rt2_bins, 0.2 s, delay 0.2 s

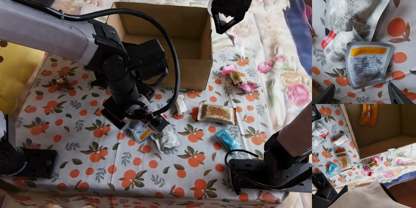R 249 -167 249, 17 6 -98, 94 -31 14, 48. L 135 30 37, 10 -11 -99, -77 62 -15, 78. Camera -198 -43 557, 58 3 -81, 5 -100 0

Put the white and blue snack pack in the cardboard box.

0 147 142 128 128 123 134 132 129 128 125 127 128 129 34
